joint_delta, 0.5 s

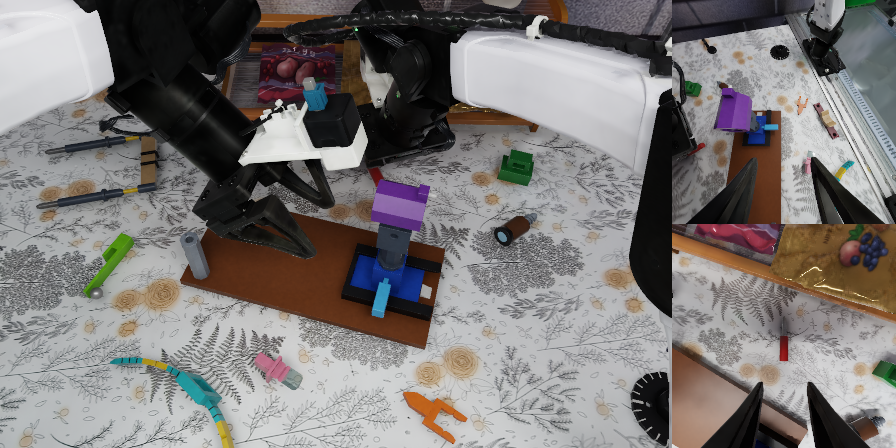R joints 30 121 101 -46 8 12, 449 -76 94, 41 8 -91, 27 -96 4, 46. L joints -31 102 94 -70 43 70, 256 18 205, -23 -66 -72, -96 29 3, 58. Camera -30 4 590, 59 -2 -81, -2 -100 1

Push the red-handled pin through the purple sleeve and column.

R498525481523496496501 L500500500500500500501
